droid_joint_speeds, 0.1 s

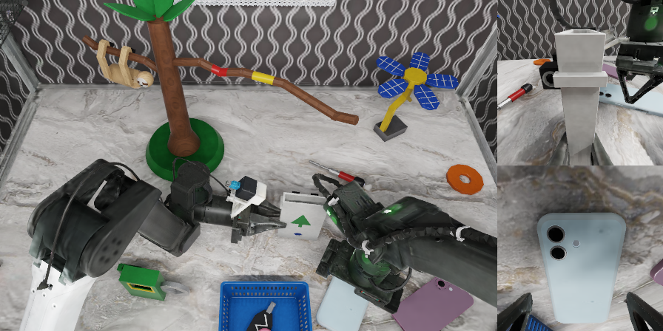R joints 30 88 49 -51 0 60, 206 -186 37, -1 0 -100, -50 -87 0, 92. L joints -30 135 60 66 67 9, 329 -62 59, -12 -99 -8, -99 12 0, 20. Camera 0 4 714, 57 0 -82, 0 -100 1

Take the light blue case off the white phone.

[0.00, 0.04, -0.03, 0.06, 0.00, 0.00, 0.00, 0.00, 0.00, 0.00, 0.00, 0.00, 0.00, 1.00]
